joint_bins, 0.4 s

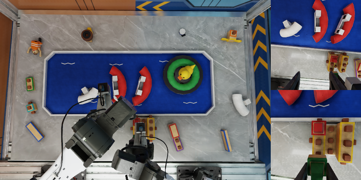R joints 68 90 65 -51 17 65, 169 -24 102, 37 10 -92, 3 -100 -9, 30. L joints -45 105 113 -90 -10 -50, 278 74 227, 22 2 -98, 11 -99 0, 53. Camera 301 -10 860, 10 -1 -100, 1 -100 1

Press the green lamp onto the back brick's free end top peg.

128 128 128 129 128 128 0 128 128 128 128 128 128 146
